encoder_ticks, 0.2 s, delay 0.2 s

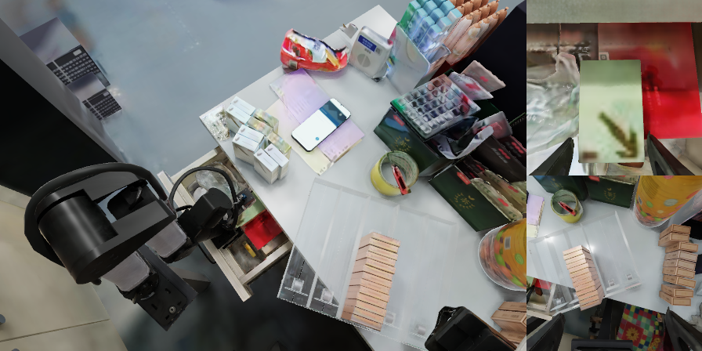R joints -12 77 99 -85 -6 -11, 273 -243 766, 48 2 -88, 2 -100 -2, 92. L joints -9 100 5 36 3 5, 233 163 382, 52 -12 -84, -24 -97 -1, 65. Camera 150 -1 1218, 25 20 -95, 64 -77 0
1911,2925,3174,1084,1975,1924,92,1951,3185,2110,2463,2081,2107,65

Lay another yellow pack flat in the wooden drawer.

1911,2925,3174,1084,1975,1924,92,1953,3087,2134,2388,2087,2109,64
